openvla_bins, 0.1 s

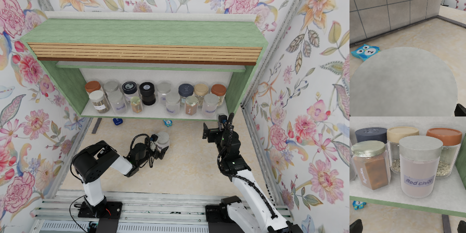R 194 37 766, -10 -64 76, 99 -8 6, 94. L -81 157 924, 62 -39 68, 77 50 -40, 94. Camera 891, 0 -63 -78

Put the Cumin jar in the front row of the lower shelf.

128 128 128 128 128 128 255 130 127 130 128 128 128 254
